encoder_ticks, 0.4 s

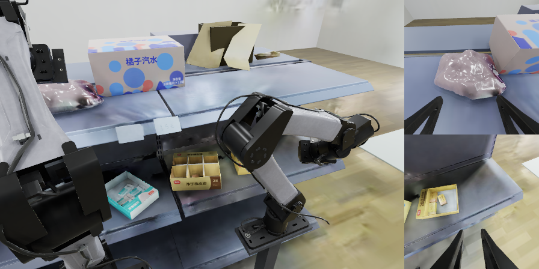R joints -88 54 35 -46 -42 -54, 124 -424 134, 68 -28 -67, -41 -91 -3, 32. L joints 17 65 102 -69 16 11, 271 268 433, 85 0 -52, -2 -100 -2, 92. Camera -312 118 583, 79 -32 -52, -37 -93 0
1043,2660,2447,1519,1573,1435,32,2244,2788,3214,1258,2226,2168,92

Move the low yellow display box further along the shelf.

1216,2736,2381,1776,1602,1616,32,2244,2788,3214,1258,2226,2168,92
